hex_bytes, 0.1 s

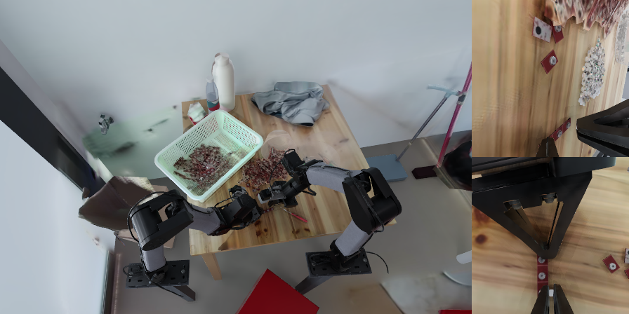R 117 947 406, -55 82 -17, -33 -4 94, 6. L 75 962 387, 64 65 42, 63 -75 21, 0. Camera 976, -2 84 55, 100 2 0

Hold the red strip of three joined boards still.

8017F4807800800800F977FC808803800800800FFF
